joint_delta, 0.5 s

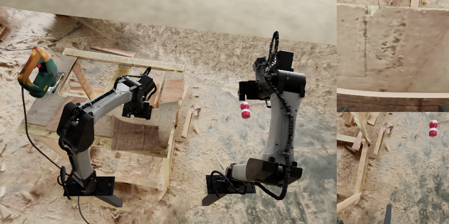R joints -13 76 98 -83 -6 -11, 276 -356 995, 48 -1 -88, -1 -100 1, 94. L joints -37 107 88 -69 -3 -30, 290 101 788, 5 2 -100, -12 -99 -3, 79. Camera -177 -20 1640, 50 -2 -87, -2 -100 1

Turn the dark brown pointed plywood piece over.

L511536481545513530499
